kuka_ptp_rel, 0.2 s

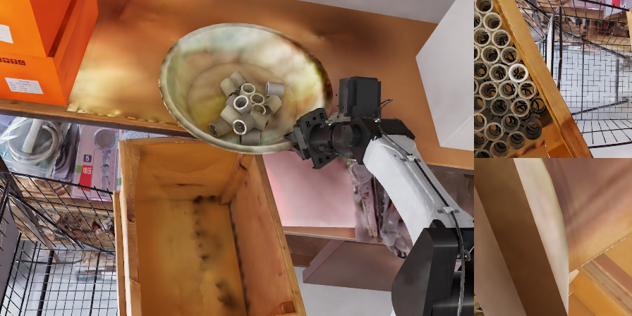R joints -1 108 88 -37 -22 63, 479 -255 49, 52 37 -77, -65 -41 -64, 13. L joints 12 78 97 -85 7 12, 275 347 191, 43 -3 -90, -4 -100 2, 92. Camera 5 15 720, 53 -19 -83, -10 -98 16

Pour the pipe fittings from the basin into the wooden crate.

R: PTP_REL {A1 -1.16, A2 -1.47, A3 2.49, A4 -4.42, A5 -0.85, A6 -4.58}
R: GRIP(0.0)
